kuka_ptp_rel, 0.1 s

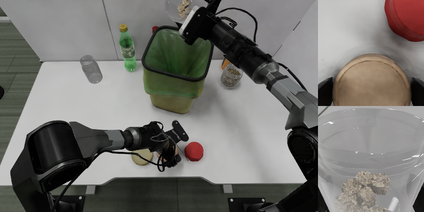R joints 20 106 -89 -56 -16 0, 530 -75 388, 83 55 -3, 36 -49 80, 83. L joints -58 115 -63 3 27 0, 215 -29 20, 12 -21 -97, -86 -50 0, 82. Camera 0 -3 722, 50 2 -86, 1 -100 -1

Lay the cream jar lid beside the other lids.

R: PTP_REL {A1 0.02, A2 -0.03, A3 0.00, A4 -0.03, A5 0.06, A6 0.04}
R: GRIP(42.2)
L: GRIP(41.1)
